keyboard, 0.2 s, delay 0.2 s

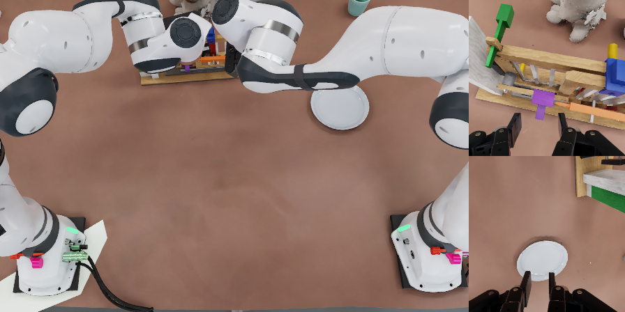R 129 975 691, 41 89 20, 6 -24 97, 25. L -155 1080 812, -11 88 46, 96 -3 29, 49. Camera 1232, -1 91 41, 100 1 0

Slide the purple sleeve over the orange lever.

R> a5 r1 w9 i2 e7 j3 L> a1 f11 s4 i1 e4 j2
